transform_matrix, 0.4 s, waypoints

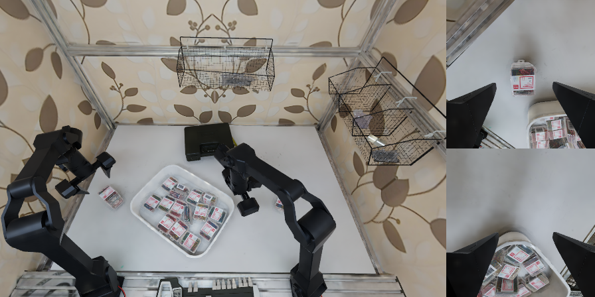R 267 -110 97, -9 -5 -99, -93 -36 10, 78. L 314 417 128, 1 -2 -100, 80 -60 2, 79. Camera -57 -56 791, 64 1 -77, 1 -100 0
right matrix: 0.364 -0.927 -0.092 0.267 -0.931 -0.361 -0.049 -0.110 0.013 0.103 -0.995 0.097; gripper: 0.078
left matrix: 0.603 0.798 0.007 0.314 0.798 -0.603 -0.017 0.417 -0.010 0.016 -1.000 0.128; gripper: 0.079

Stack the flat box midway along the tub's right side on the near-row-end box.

right matrix: 0.777 -0.624 -0.083 0.198 -0.629 -0.771 -0.101 0.002 -0.001 0.130 -0.991 0.100; gripper: 0.079
left matrix: 0.603 0.797 0.006 0.314 0.797 -0.603 -0.017 0.417 -0.010 0.015 -1.000 0.128
